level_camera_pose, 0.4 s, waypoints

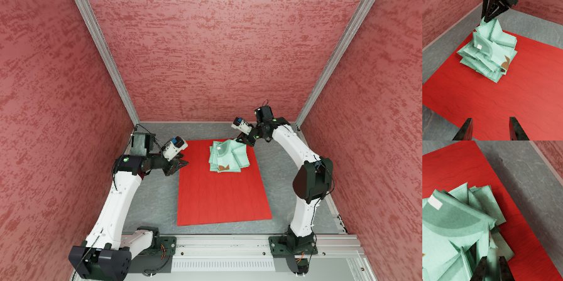R 149 686 561, -61 75 27, 40 -1 92, 12. L -108 606 384, 70 58 41, 51 -1 -86, 40. Camera 887, 1 78 63, 100 -1 0
R537672390439575527540499592012 L473652346570558541551499414040

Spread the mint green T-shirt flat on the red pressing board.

R536672401433567534538491592000
